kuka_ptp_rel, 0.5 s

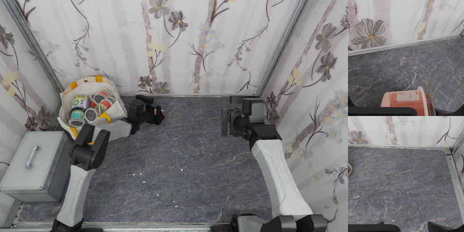R joints 1 72 71 -41 0 -1, 336 -303 231, 75 1 -67, 2 -100 1, 74. L joints -23 139 95 20 14 -9, 564 7 30, 72 -58 -39, -53 -82 24, 61. Camera -122 -46 895, 62 -3 -78, -2 -100 2

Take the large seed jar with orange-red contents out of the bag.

L: PTP_REL {A1 -0.06, A2 0.01, A3 0.63, A4 -0.31, A5 -0.12, A6 -0.02}
L: GRIP(24.9)
